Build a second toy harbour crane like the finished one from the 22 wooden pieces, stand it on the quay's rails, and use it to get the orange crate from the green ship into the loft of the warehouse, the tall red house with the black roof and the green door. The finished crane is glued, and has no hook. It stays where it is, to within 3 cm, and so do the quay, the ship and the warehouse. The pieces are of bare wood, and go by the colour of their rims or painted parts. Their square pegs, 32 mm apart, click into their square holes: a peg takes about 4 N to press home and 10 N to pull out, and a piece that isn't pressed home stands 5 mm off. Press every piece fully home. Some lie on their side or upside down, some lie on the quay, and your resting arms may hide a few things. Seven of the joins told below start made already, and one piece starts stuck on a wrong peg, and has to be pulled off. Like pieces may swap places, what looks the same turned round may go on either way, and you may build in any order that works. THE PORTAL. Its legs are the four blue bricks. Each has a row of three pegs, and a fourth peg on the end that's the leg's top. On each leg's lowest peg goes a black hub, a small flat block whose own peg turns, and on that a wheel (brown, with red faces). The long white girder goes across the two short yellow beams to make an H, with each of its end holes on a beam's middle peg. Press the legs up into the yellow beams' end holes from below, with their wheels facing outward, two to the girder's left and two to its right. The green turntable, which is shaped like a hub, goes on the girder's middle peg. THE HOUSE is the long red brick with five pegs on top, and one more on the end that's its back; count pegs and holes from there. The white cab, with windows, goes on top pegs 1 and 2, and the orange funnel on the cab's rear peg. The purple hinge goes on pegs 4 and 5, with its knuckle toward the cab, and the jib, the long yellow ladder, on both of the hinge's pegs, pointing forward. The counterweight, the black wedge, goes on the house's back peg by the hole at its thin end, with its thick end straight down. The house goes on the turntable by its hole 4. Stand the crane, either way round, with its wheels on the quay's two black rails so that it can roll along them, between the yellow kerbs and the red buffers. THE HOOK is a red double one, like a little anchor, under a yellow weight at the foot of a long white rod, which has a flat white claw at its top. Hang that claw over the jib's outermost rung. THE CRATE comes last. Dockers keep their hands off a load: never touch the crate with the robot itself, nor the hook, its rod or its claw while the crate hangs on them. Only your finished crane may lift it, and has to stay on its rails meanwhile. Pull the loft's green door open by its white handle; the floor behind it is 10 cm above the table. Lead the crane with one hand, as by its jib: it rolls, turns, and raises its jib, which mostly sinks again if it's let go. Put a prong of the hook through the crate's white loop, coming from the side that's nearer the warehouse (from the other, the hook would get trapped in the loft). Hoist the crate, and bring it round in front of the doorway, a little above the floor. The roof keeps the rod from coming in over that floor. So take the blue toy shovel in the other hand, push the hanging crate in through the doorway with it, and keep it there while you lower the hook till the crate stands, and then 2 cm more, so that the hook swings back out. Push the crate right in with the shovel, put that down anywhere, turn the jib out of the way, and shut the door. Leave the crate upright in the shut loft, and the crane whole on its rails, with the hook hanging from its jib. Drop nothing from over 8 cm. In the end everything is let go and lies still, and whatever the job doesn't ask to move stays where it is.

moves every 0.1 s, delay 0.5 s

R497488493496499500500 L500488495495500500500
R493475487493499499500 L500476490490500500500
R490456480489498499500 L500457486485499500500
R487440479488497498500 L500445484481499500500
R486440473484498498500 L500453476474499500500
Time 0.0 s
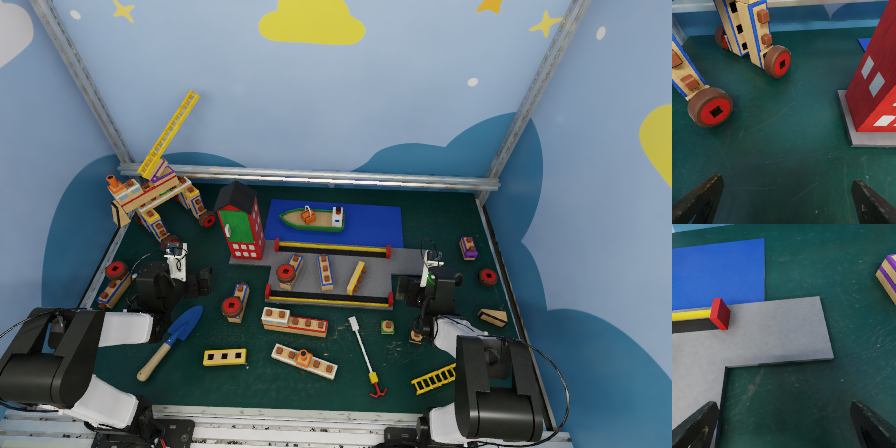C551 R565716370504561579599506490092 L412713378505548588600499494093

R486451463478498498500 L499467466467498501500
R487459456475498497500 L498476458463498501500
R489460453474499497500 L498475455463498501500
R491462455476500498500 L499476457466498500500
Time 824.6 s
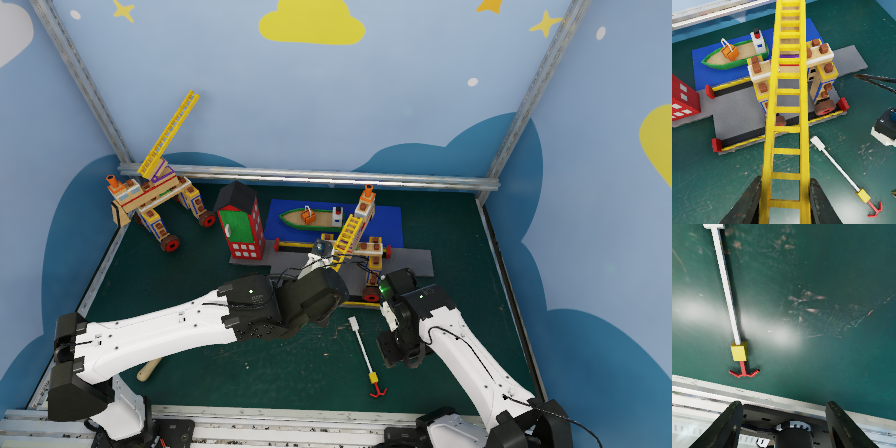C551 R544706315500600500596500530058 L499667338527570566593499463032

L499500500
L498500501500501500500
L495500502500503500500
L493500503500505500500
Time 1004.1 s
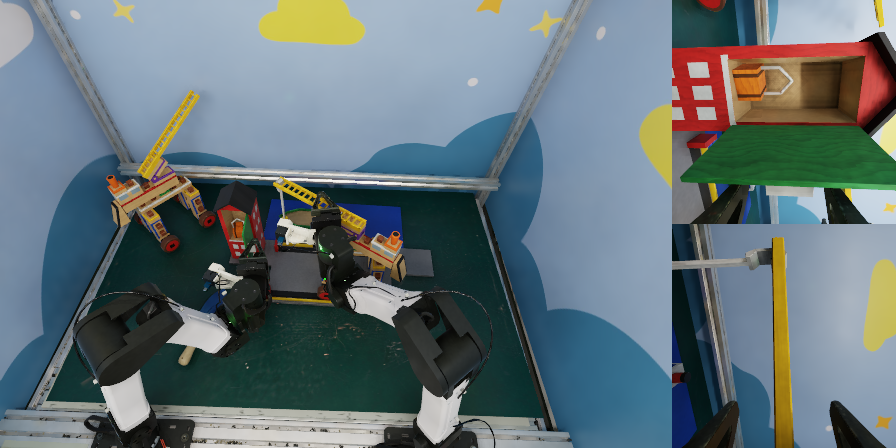C551 R498666396483499599502400499064 L457689378490501600500400501055

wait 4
L500499500500500499495
L500498500500500499495
L500499500500500499495
L500499500500500499495
L500499500500500499495
L500499500500500499495
L500499500500500500495
L500499500500500500495
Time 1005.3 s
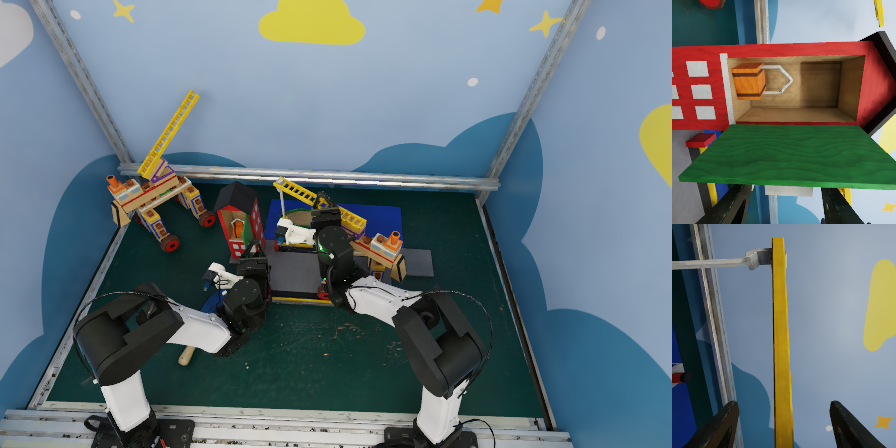C551 R498666396483499599502400499064 L457689378491501600499400501050

L499499500500500500495
L500499500500500500495
L499500500500500500495
L499499500500500500495
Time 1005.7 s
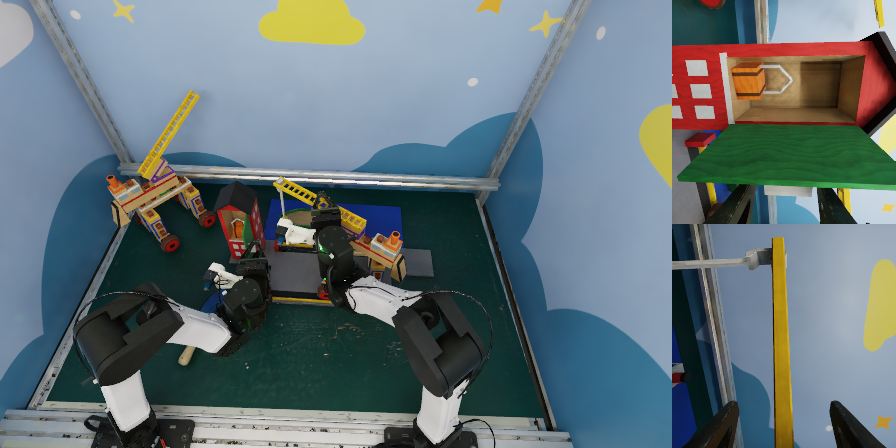C551 R498666396483499599502400499064 L457689378491501600499400501044

L500499500500500500495
L500499500500500500495
L499500500500500500495
L499501499499500500495
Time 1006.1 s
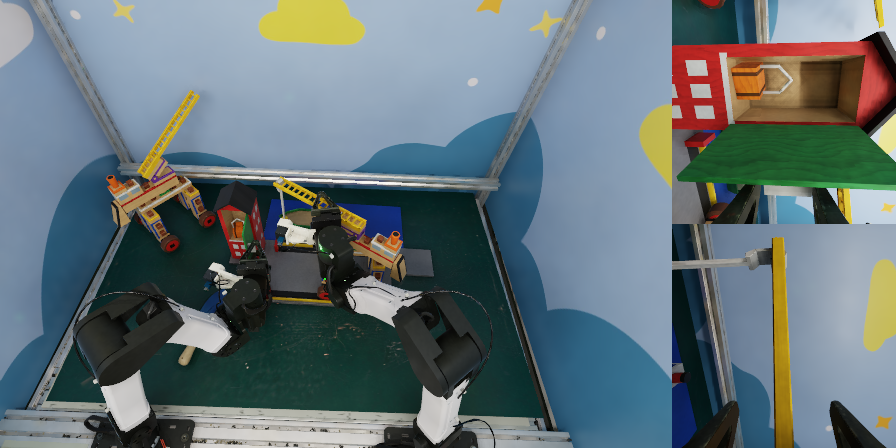C551 R498666396483499599502400499064 L457689378491501600499400501037

L499501499499500501495
L499501499499500501495
L499501499499500501509
hold
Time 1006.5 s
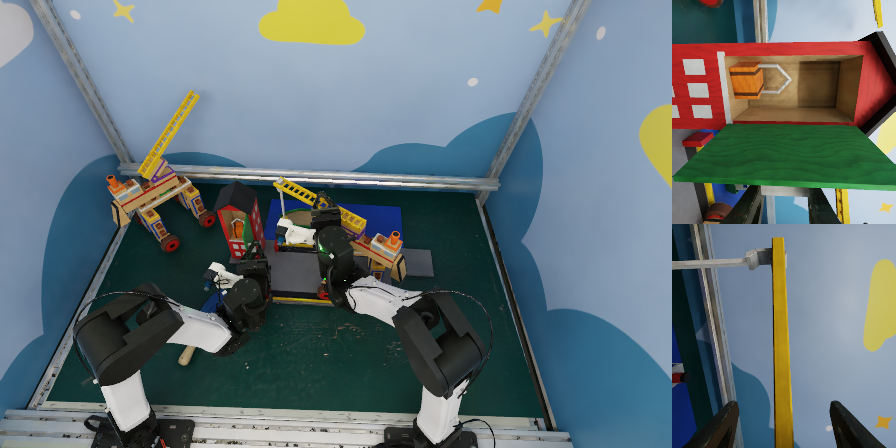C551 R498666396483499599502400499064 L458688378491500600498400500030

hold
hold
hold
hold
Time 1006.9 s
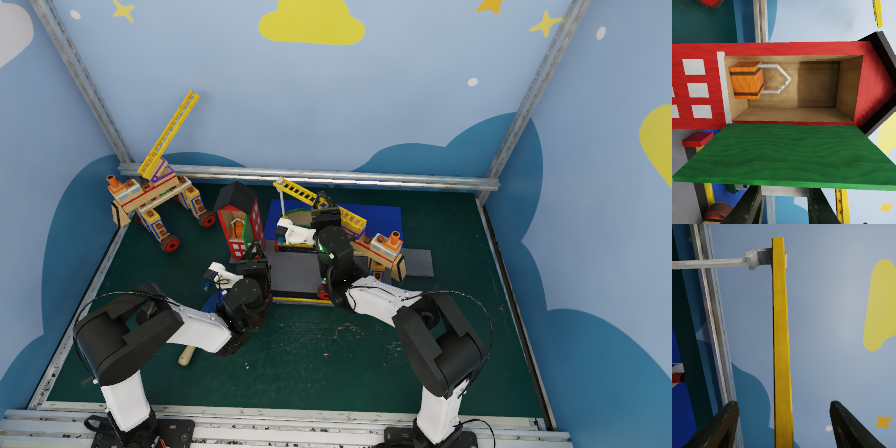C551 R498666396483499599502400499064 L458688378491500600498400500030

hold
hold
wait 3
L496501499500502500500
L492501498500505500500
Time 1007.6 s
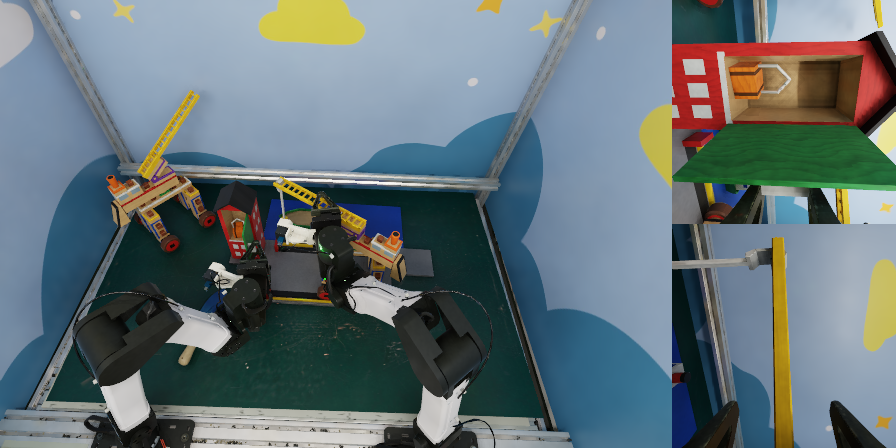C551 R498666396483499599502400499064 L458688378491500600498400500030

L488502498500507500500
L487502498501508500500
L485502499501507499500
L485502500501507499500
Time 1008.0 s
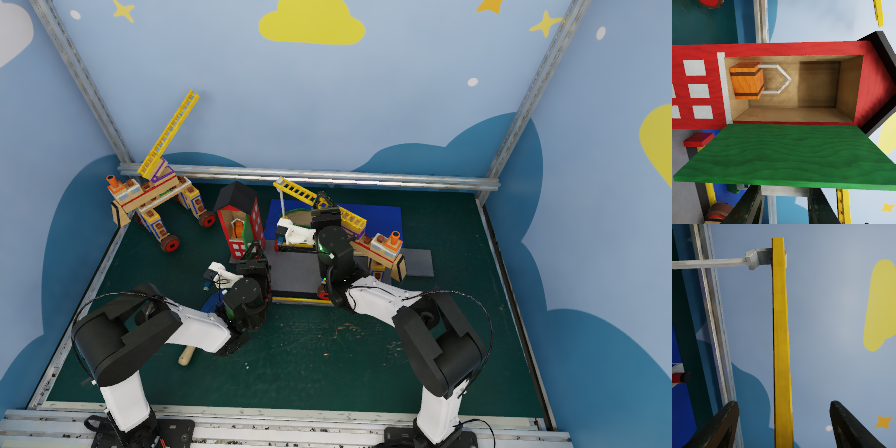C551 R498666396483499599502400499064 L457688378491501600499400501030

L484502501500507500500
L482502502500506500500
L482502504500506500500
L484502504500506499500
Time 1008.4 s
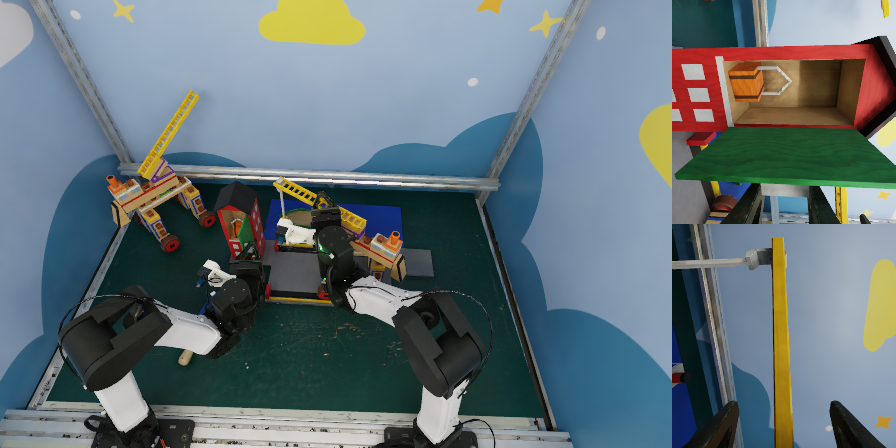C551 R498666396483499599502400499064 L455688378498501600499400501030

R501500495 L488502505501508499500
R502500489 L488502505501508499500
R503500484 L487502507501508499500
R504503480 L489503506500508500500
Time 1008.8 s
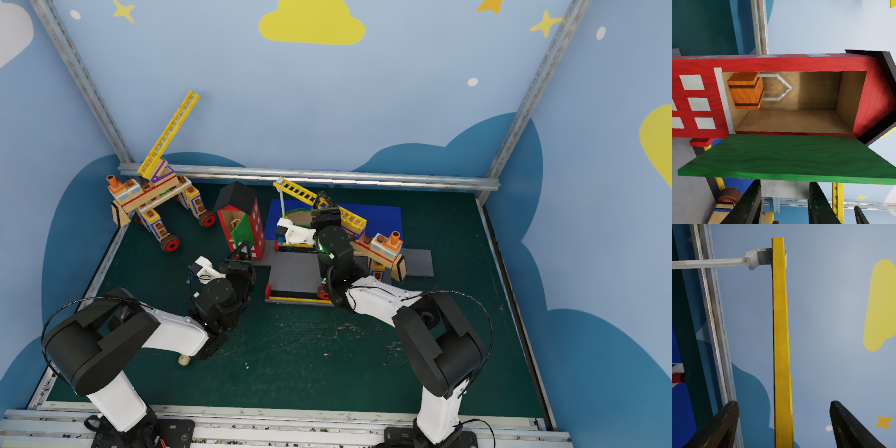C551 R498666396483499599502400499064 L451688378509501600499400501030

R504508480 L491503506500509500500
R505510481 L492503506500509500500
R507510481 L491503508500509500500
R508509481 L491503509500509499500
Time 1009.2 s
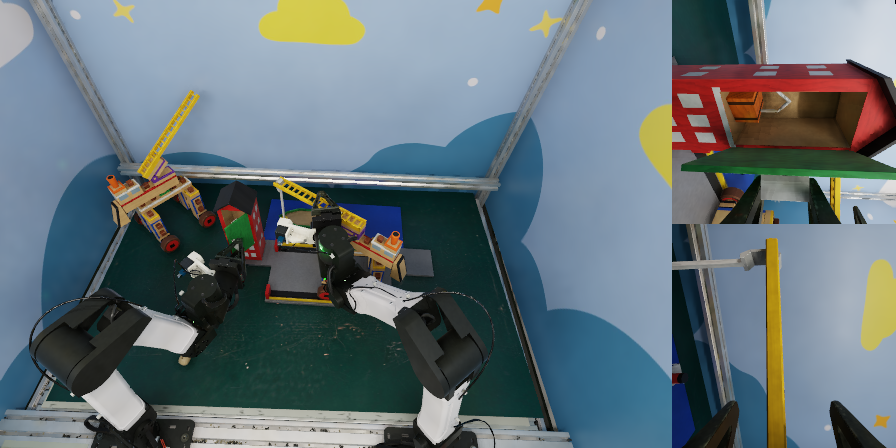C551 R498664395483498599502400498064 L447688380516501599499400501030

R512507480 L491503510500508499500
R515507479 L490503512500507499500
R516507479 L490503514500505499500
R515508481 L491503514500504499500
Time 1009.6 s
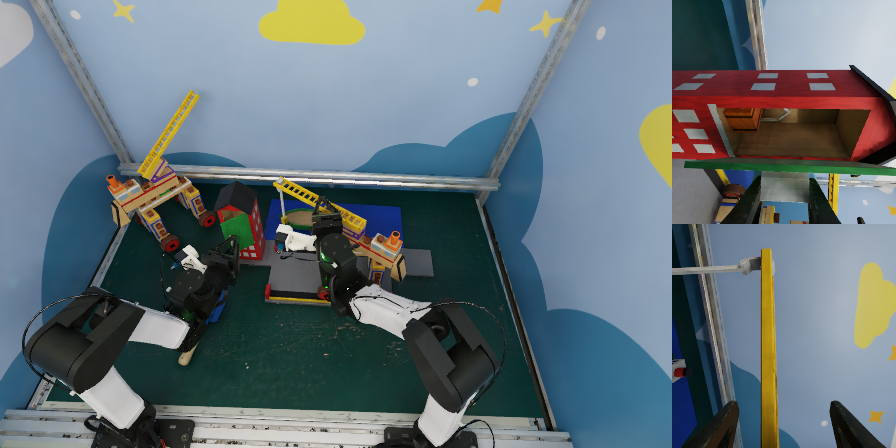C551 R499663390482498598502400498064 L444688382526500597499400501030

R511509485 L493503513
R510511487 L495503511500502499500
R508512489 L495503510
R507512489 L496503510500501499500
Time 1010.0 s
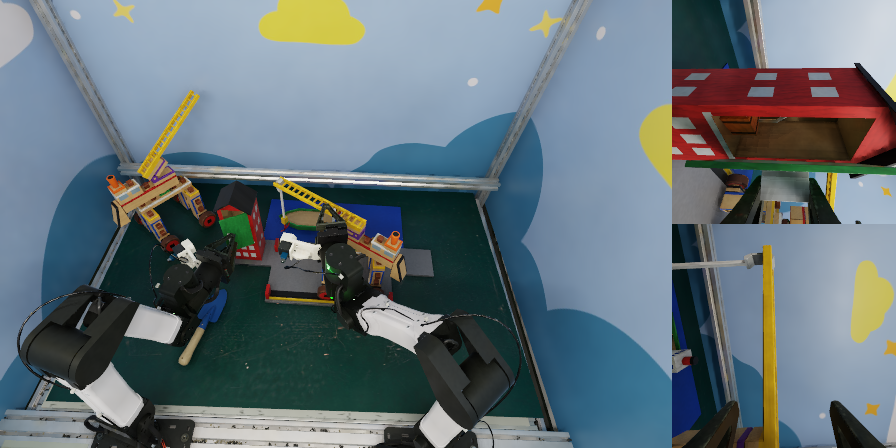C551 R502663383483498598502400498064 L442688384537500593499400501030

R507511490 L496503510
R507511490 L496503510500500499500
R505512493 L495503511499501499500
R503513495498500497500 L495503513499502499500
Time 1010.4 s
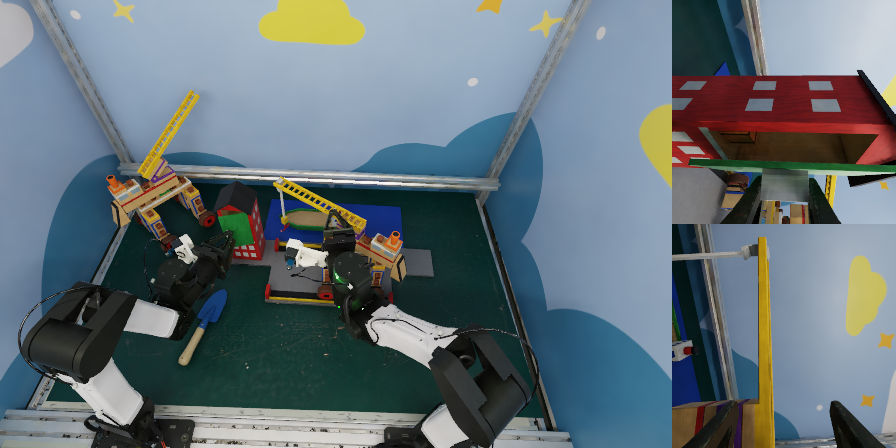C551 R506662379483497598503400498064 L441688386541500591499400501030

R501515497498500497500 L496503512
R501516498498500497500 L496503510
R501515498498500497500 L497503507
R501514498498500497500 L497503507
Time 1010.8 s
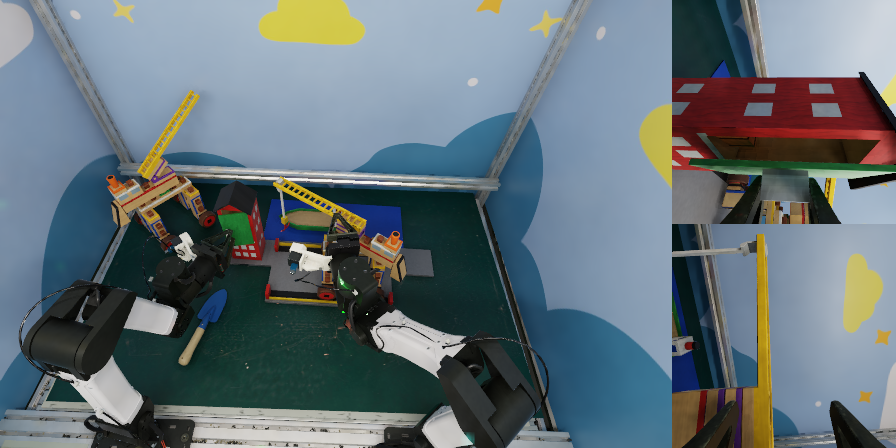C551 R507661376483496598504400497064 L441688387543500590499400501030

R500514498498500497500 L497503507
R500514498498500497500 L497503507
R501514498498500497500 L497503507
R501514498498500497500 L497503507
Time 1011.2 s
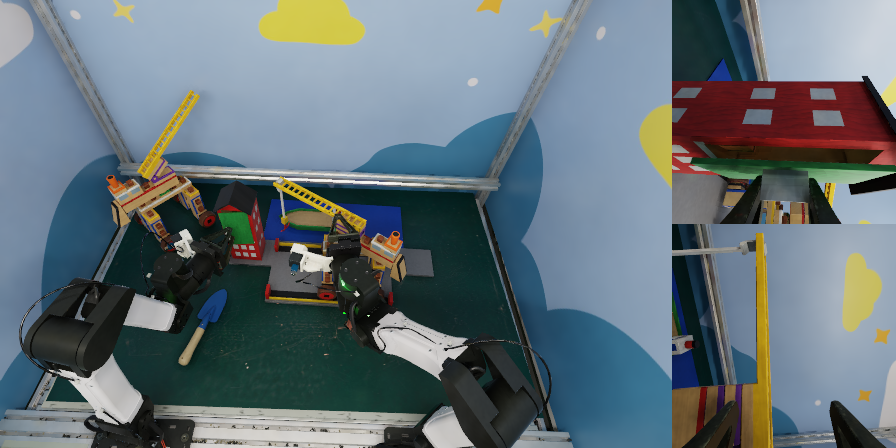C551 R508661376483496598504400497064 L440688388545501589499400502030

R501514498498500497500 L498503506
R500514498498500497500 L498503503
R500514498498500497500 L498503501
R500512498 L498503500
R500510499 L498503500
R500510499 L499503500
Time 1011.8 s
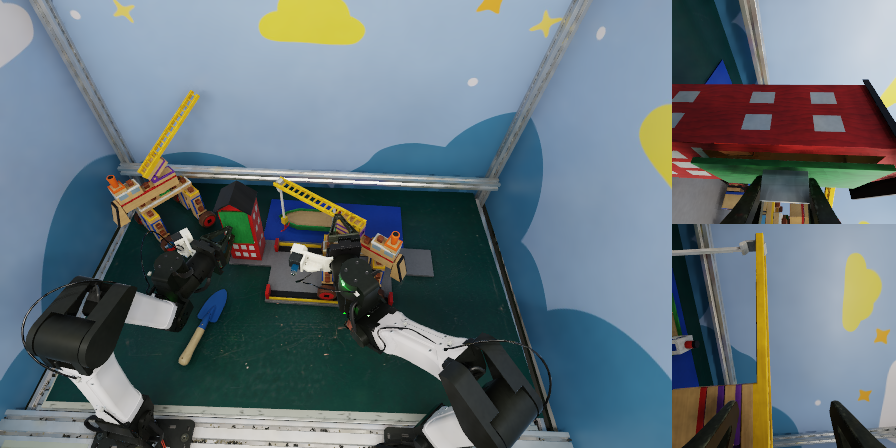C551 R508661376483496598504400497064 L440688389545500589498400501030

R500510499 L499503500
R500509499 L499503500
R500510499 L499503500
R500510499 L498503500
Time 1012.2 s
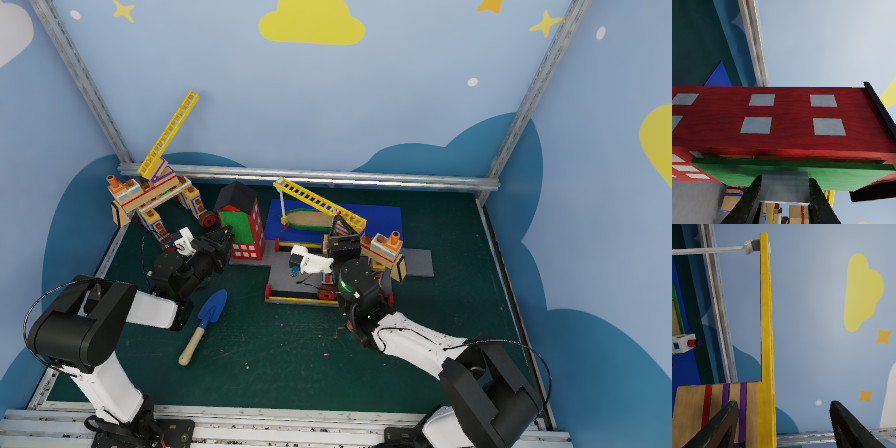C551 R508662376483497598503400497064 L440688390545500589498400501030

R500510499 L499503500
R500510499 L499503500
R500510499 L498503500
R500508499 L498503500
R499505500 L498503500
R499503500 L499503500
R499503501 L499503500
R500503501 L498503500
R500503501 L499503500
R500503501 L499503500
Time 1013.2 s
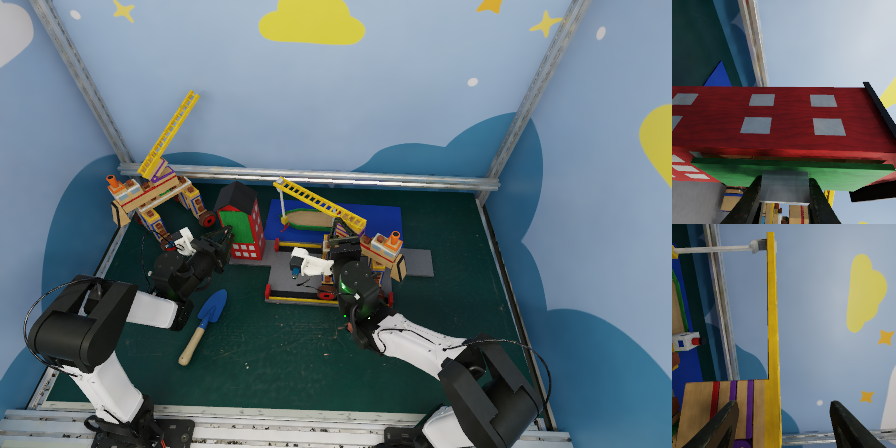C551 R508664375483498598502400498064 L440688390545500589498400501030

R500503501 L498503500
R500503501 L499503500
R500503501 L499503500
R500503501 L499503500
R500503501 L499503500
R500503501 L498503501
R500503501 L498503502
R500503501 L498503503
R500503501 L498503504
R500502500 L498503504
L498503504
L499503502
L499503502
L499503502
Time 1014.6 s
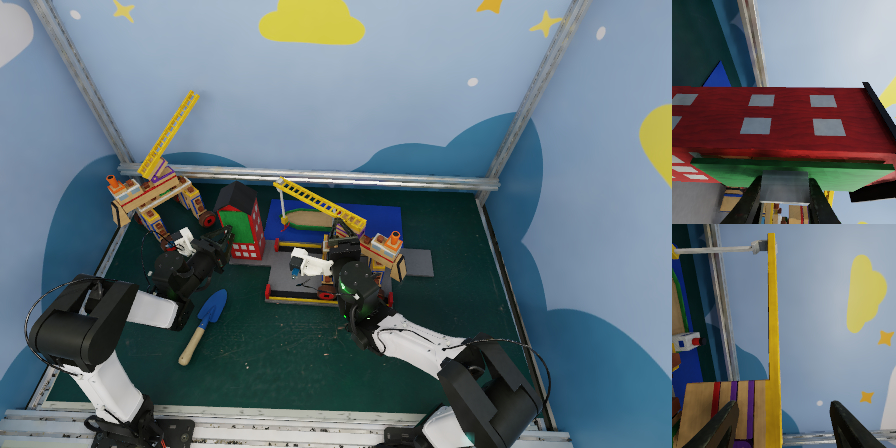C551 R508664375483498598502400498064 L440688390545499589498400501030

L499503502
L499503502
L499503502
L499503502
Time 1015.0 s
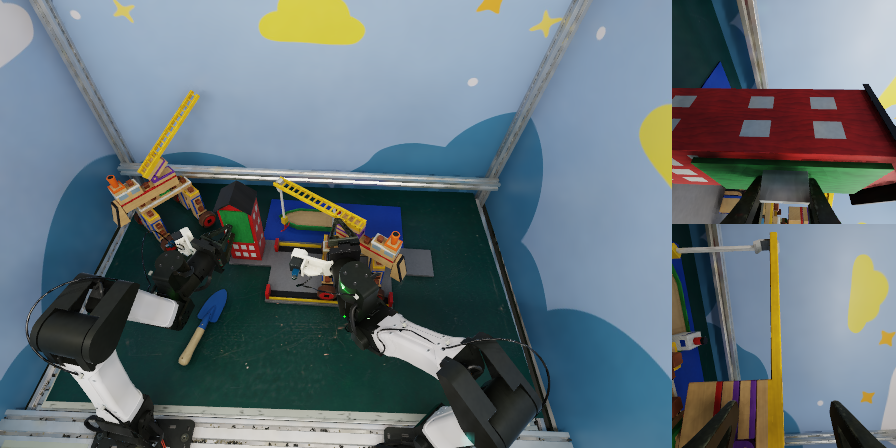C551 R508664375483498599501400499064 L440688390545499589497400501030

L499503502
L499503502
L499503501
L499503501
L499503501499500500538
L499503501499500500538
L499497501501500500521
L499486500505500500500
L499486500505500500500
L499486500505500500500
L497487495505500500500
L495487491505500500500
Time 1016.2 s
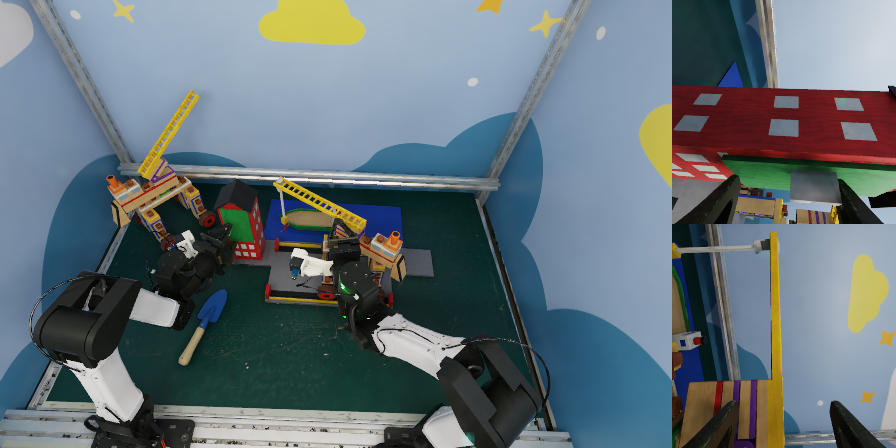C551 R508664375483498599501400499064 L440693391544505589498400506068

L493487486505500500500
L491487481505500500500
L489487479506500500500
L491487477506501500500
L493487476506502500500
L495487476505502500500
L498483478507503500500
L502477481509504499500
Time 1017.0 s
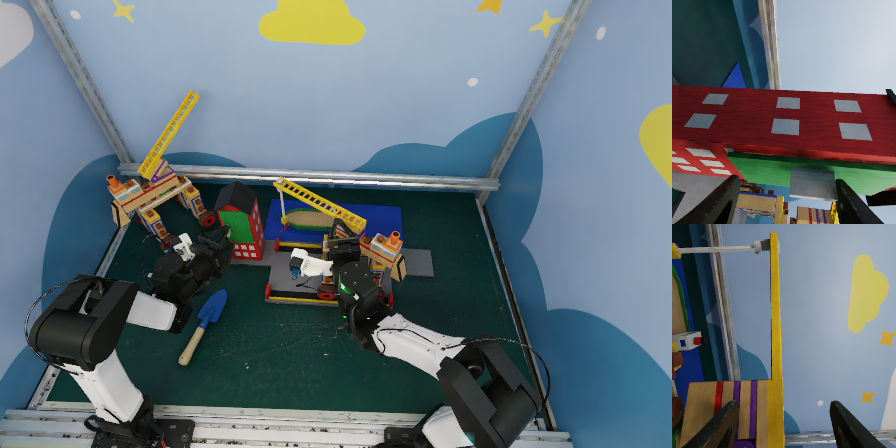C551 R508664375483498599501400499064 L438693388543505590498400507068

L503476483510505499500
L503476484510505499500
L504474483511505499500
L504471483512505499500
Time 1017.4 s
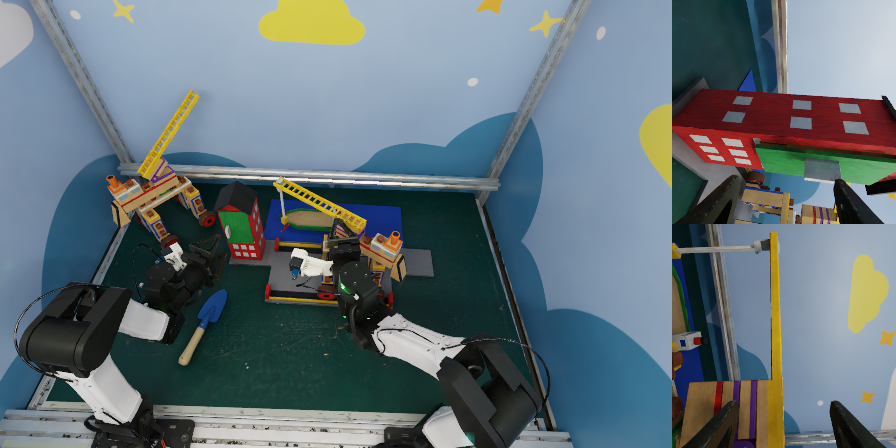C551 R508664375483498599501400499064 L433696383540508591498400510068

L505471484512506499500
L506471488512506500500
L507471490512506500500
L509472491511506500500
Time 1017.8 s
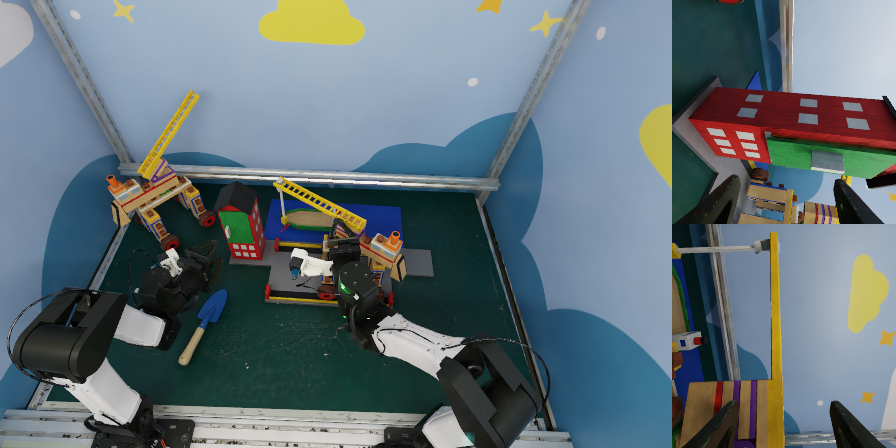C551 R508664375483498599501400499064 L431697380539510591498401512068

L508473491511505500500
L508474491511505500500
L508476491510505500500
L508477491510505500500
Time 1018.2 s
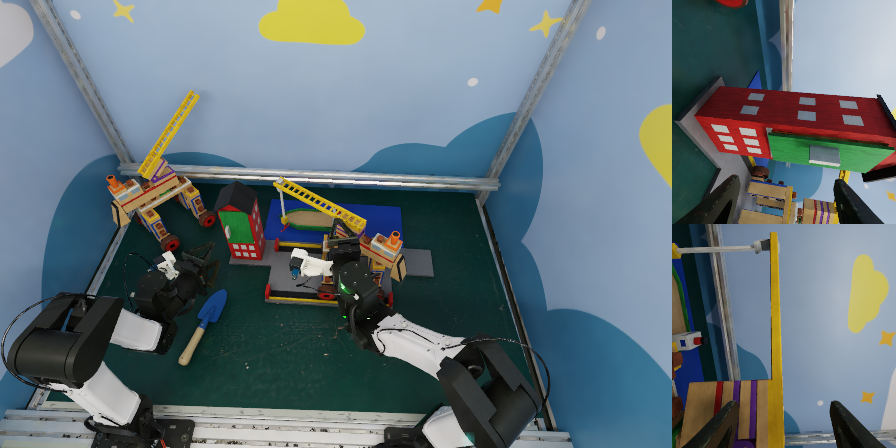C551 R508664375483498599501400499064 L430697379539510591498401511068

L508477491510505500500
L508477491510505500500
L508477491510505500500
L508477491510505500500
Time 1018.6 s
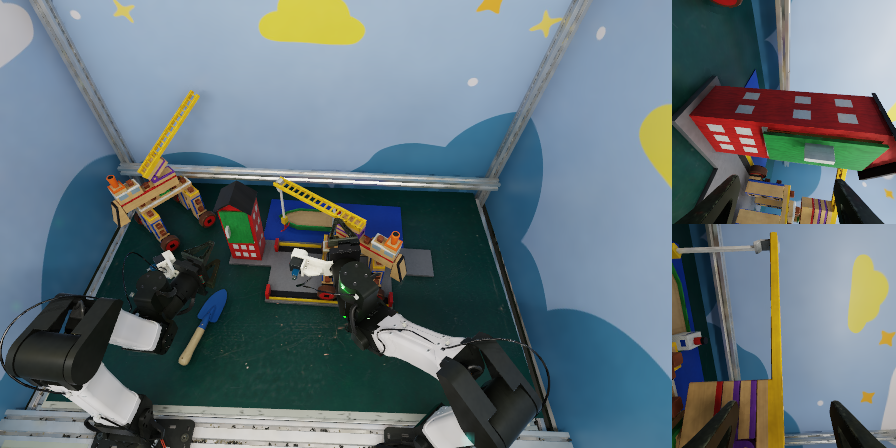C551 R508664375483498599501400499064 L430696378540509591498401510068

L507477493510505500500
L506480496509504500500
L505487498506503500500
L503492498504502500500
L502494499503501500500
L502494499503501500500
L502495499
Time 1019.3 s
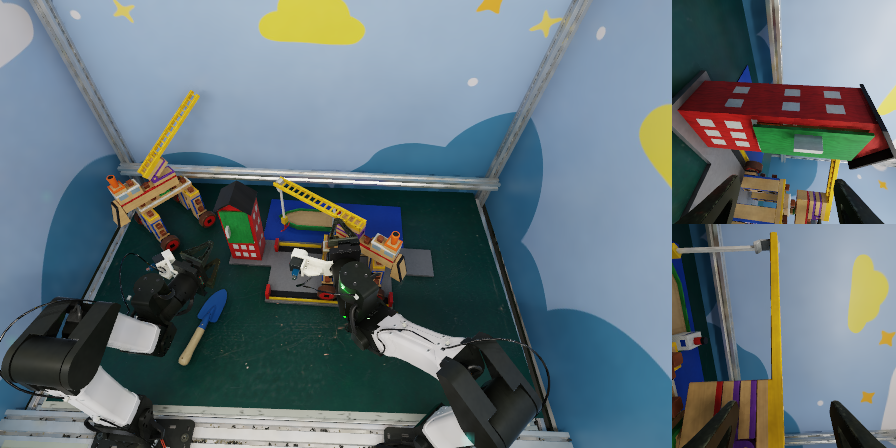C551 R508664375483498599501400499064 L431693377542505591497400507068

L502495499
L502495499
L501496499
L501496499
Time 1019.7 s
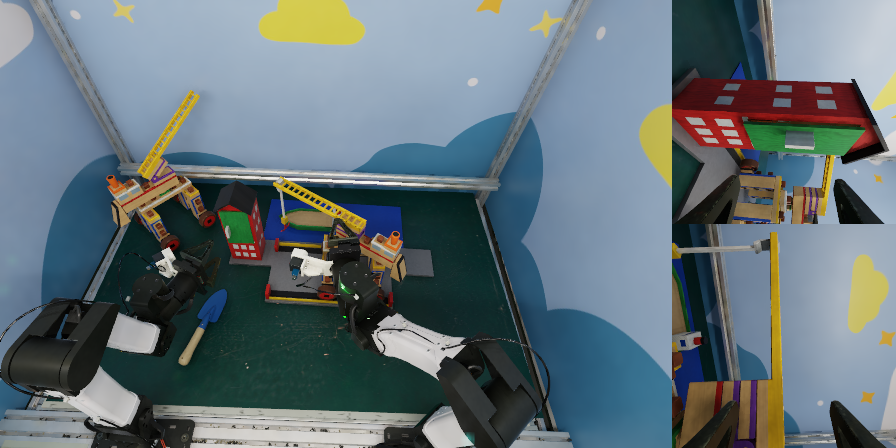C551 R508664375483498599501400499064 L432691377543502590497400504068

L501496499
L501496499
L501496499
L501497499
L501498499
L501498499
L501498499
hold
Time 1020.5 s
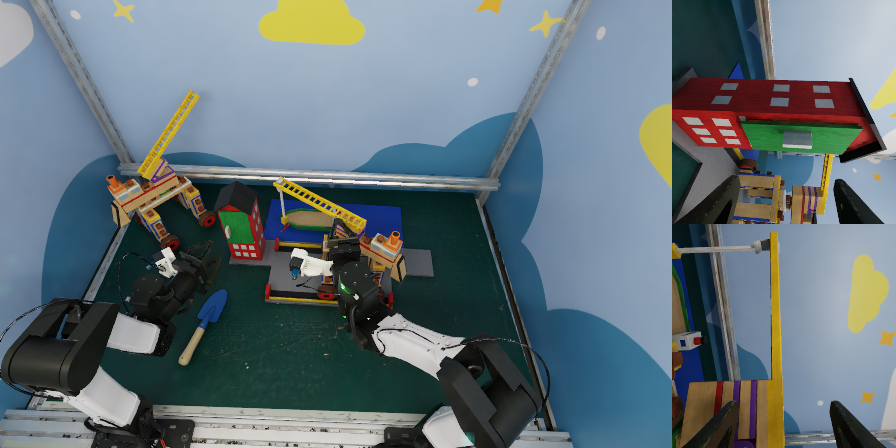C551 R508664375483498599501400499064 L432691377544501590497400503068

hold
hold
hold
hold
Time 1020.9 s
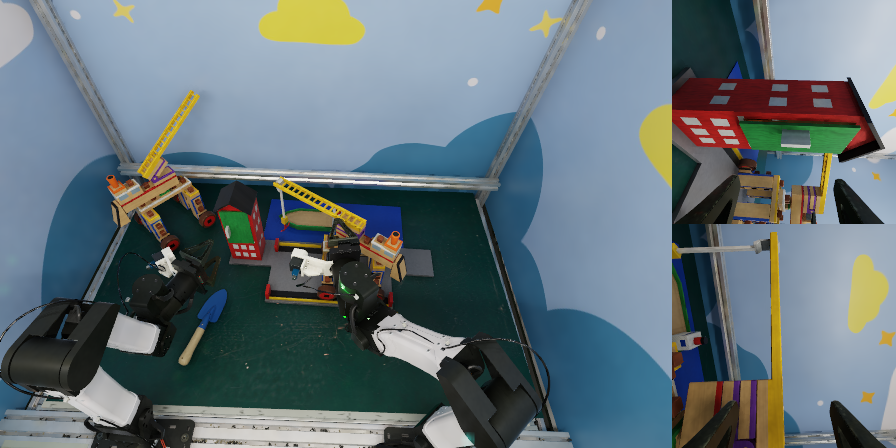C551 R508664375483498599501400499064 L432690377544501590497400503068

hold
hold
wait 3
L500501500500500501460
L500501500500500501460
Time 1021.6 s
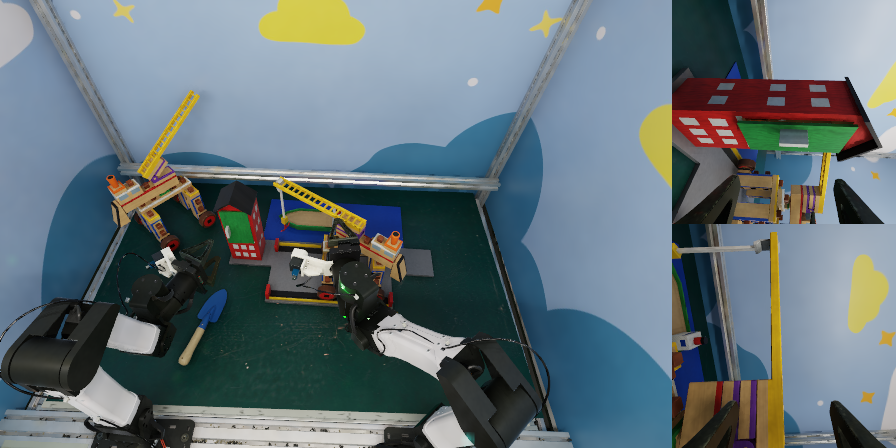C551 R508664375483498599501400499064 L432690376544500590497400502068

L500501500500500501460
L500501500500500501471
L500501500500500501480
hold
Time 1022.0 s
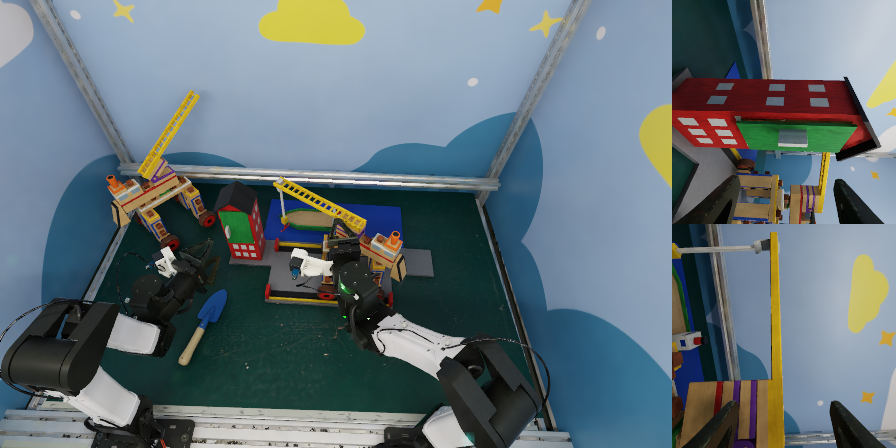C551 R508664375483498599501400499064 L432690376544500590497400501059

hold
hold
hold
L504499505
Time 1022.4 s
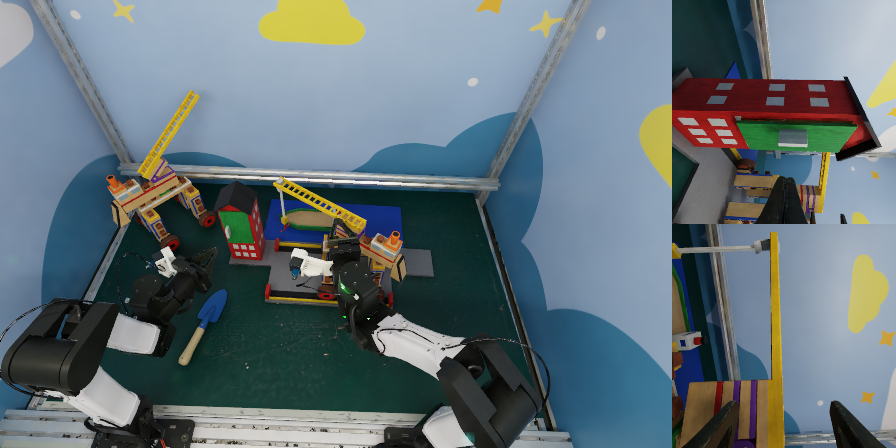C551 R508664375483498599501400499064 L432690376544500590497400501000

L508498510
L510497515
L512497519
L510500521
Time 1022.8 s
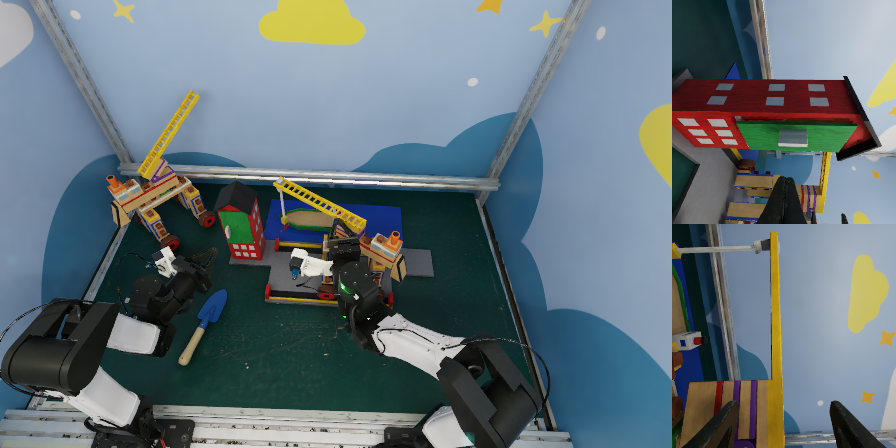C551 R508664375483498599501400499064 L432690376544500590498400501000

L508503519497497500500
L505504516497497500500
L503504515497497500500
L502505514497497500500
L501504514497498500500
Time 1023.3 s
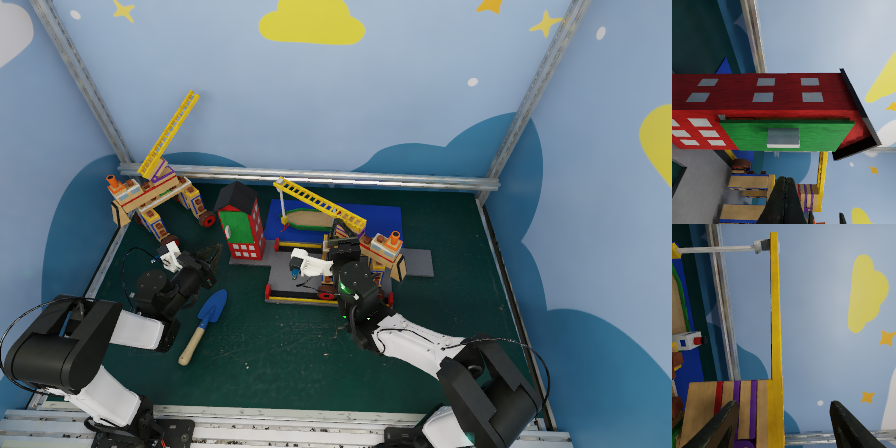C551 R508664375483498599501400499064 L436687379546498589498400499000

L501504513
L500504512
L500505512
L500505512
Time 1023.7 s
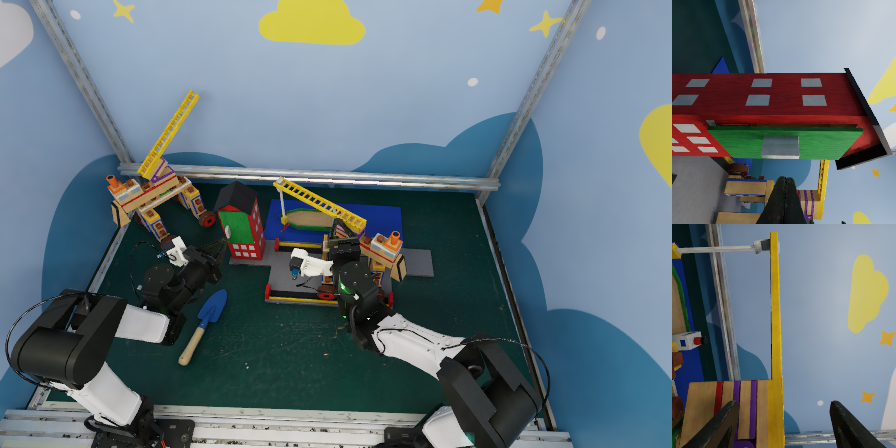C551 R508664375483498599501400499064 L438687382545499589498400500000

L500504512
L499503511
L499503509
L499503507
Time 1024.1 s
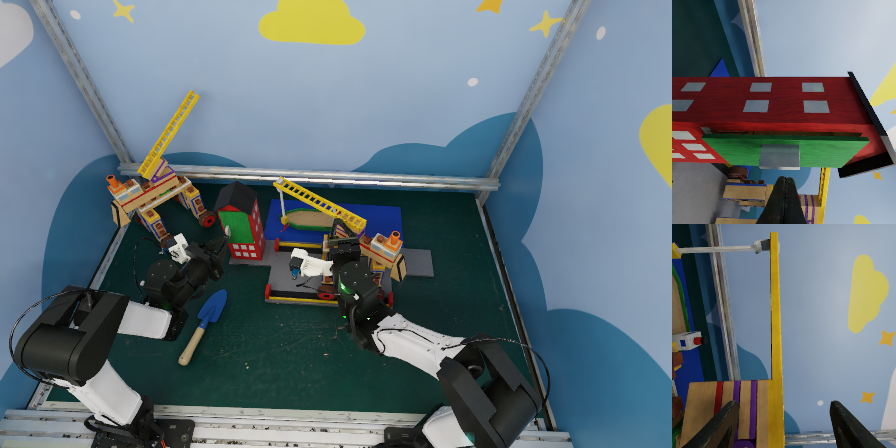C551 R508664375483498599501400499064 L439687384545499589498400500000

L499503507
L499503507
L499503507
L499503507
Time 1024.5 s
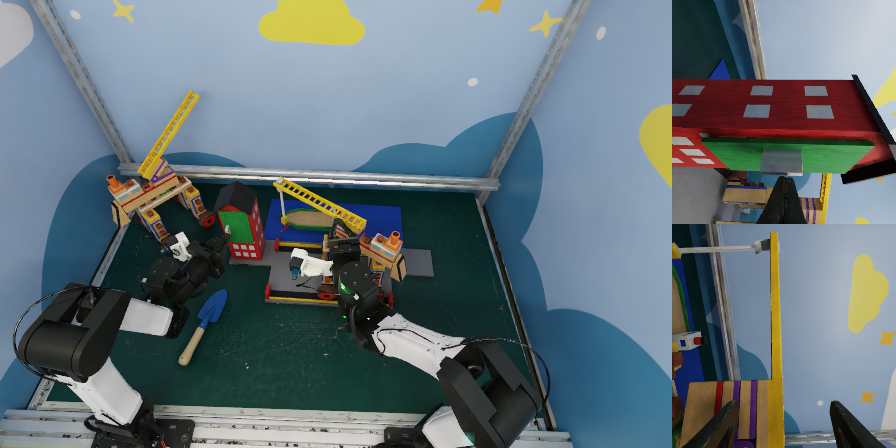C551 R508664375483498599501400499064 L439687386545499589498400501000

L499503507
L499503507
L499503506
L499503504
L498504503
L498504502
L498504502
L498504502
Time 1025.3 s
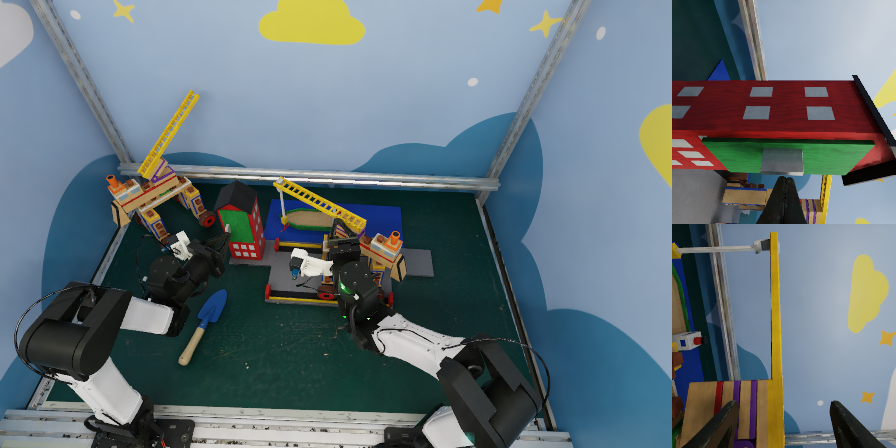C551 R508664375483498599501400499064 L439687386545499589498400500000

L498504502
L498504502
L499504502
L499504502
L498504502
L497504497
L496503492
L495503487
L494503481
L494500480499499500540
L496496481501499499540
L497493484502500499540
